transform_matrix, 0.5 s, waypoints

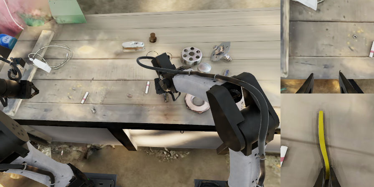R 423 -34 16, 46 6 -88, 18 -98 2, 8. L 327 503 125, 41 -1 -91, 0 -100 1, 40. Camera -2 -8 700, 49 11 -86, 6 -99 -9
right matrix: 0.868 0.182 0.461 0.423 0.172 -0.983 0.065 -0.034 0.465 0.023 -0.885 0.016; gripper: 0.008
left matrix: 0.910 -0.001 0.415 0.327 0.005 -1.000 -0.014 0.503 0.415 0.014 -0.910 0.125; gripper: 0.040

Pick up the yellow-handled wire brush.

right matrix: 0.864 0.209 0.458 0.422 0.186 -0.978 0.095 -0.025 0.467 0.003 -0.884 0.019; gripper: 0.000
left matrix: 0.910 -0.001 0.415 0.327 0.004 -1.000 -0.013 0.503 0.415 0.014 -0.910 0.125
